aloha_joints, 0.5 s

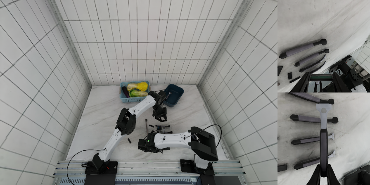R joints 81 105 64 -75 28 82, 135 -113 64, 36 -48 -80, -10 -87 47, 12. L joints -45 144 137 -77 34 -36, 292 -123 97, -34 -46 -82, -9 -85 52, 38. Camera -118 61 892, 65 0 -76, 0 -100 -1
[-0.787, 2.521, 2.396, -1.337, 0.599, -0.629, 0.41, 1.409, 1.831, 1.125, -1.302, 0.496, 1.425, 0.13]

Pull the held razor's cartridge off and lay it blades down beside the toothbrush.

[-0.768, 2.610, 2.554, -1.452, 0.589, -0.590, 0.00, 1.412, 1.835, 1.126, -1.302, 0.518, 1.434, 0.00]
